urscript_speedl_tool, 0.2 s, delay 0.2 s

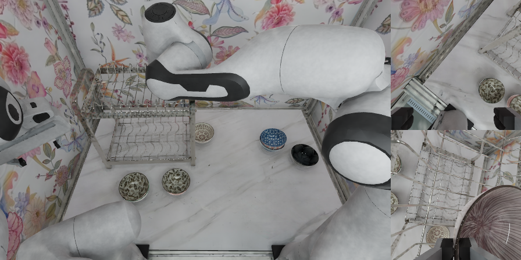R -102 470 598, -9 94 33, -23 -34 91, 5. L -415 494 330, 0 100 0, 77 0 64, 78. Camera 880, 0 77 64, 100 0 0

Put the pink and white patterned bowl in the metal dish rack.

speedl(in_tool([0.000, 0.000, 0.000, 0.00, 0.00, 0.00]), a=5) # right
rq_move(255) # right
speedl(in_tool([0.000, 0.000, 0.000, 0.00, 0.00, 0.00]), a=5) # left
rq_move(0) # left
